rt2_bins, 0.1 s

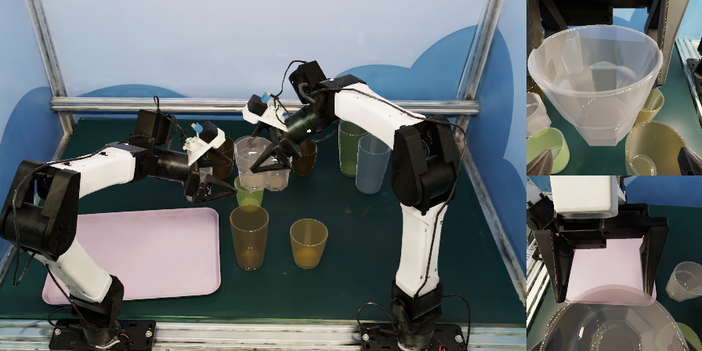R 280 12 254, -12 82 -56, 99 15 0, 83. L 259 67 214, 15 -92 -35, -99 -16 0, 97. Camera -622 -20 963, 76 1 -65, 2 -100 0

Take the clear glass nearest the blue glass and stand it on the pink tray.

0 128 128 128 129 127 128 55 128 128 128 128 128 128 1
